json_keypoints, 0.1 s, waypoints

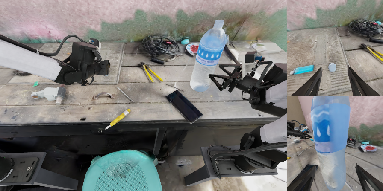R 322 -385 132, 75 66 -5, 66 -75 -4, 91. L 437 126 95, 88 -15 -45, -17 -99 -1, 58. Camera -95 -56 483, 64 -3 -77, -3 -100 1
{"right": {"points": [232.0, -464.0, 138.9, 285.2, -343.1, 134.7, 358.4, -426.3, 130.2]}, "left": {"points": [331.1, 143.9, 148.8, 430.0, 87.2, 94.6, 443.5, 164.4, 95.0]}}

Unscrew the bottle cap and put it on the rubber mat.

{"right": {"points": [223.4, -467.5, 142.0, 274.0, -345.3, 136.6, 349.5, -427.4, 136.4]}, "left": {"points": [323.8, 149.5, 160.5, 425.4, 95.2, 108.7, 436.7, 172.8, 108.8]}}
